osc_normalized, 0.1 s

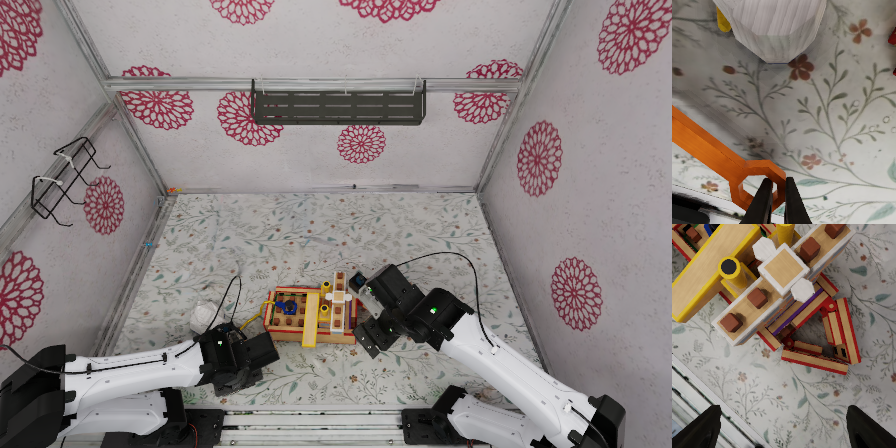R 172 -139 172, 32 30 -90, 69 -72 0, 91. L 100 165 36, 17 6 -98, 36 -93 1, 11. Camera -130 -65 890, 63 1 -77, 0 -100 -1

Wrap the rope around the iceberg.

[0.000, 0.000, 0.000, 0.000, 0.000, 0.000, -0.99, -0.016, -0.028, -0.011, 0.011, 0.001, 0.090, 0.90]
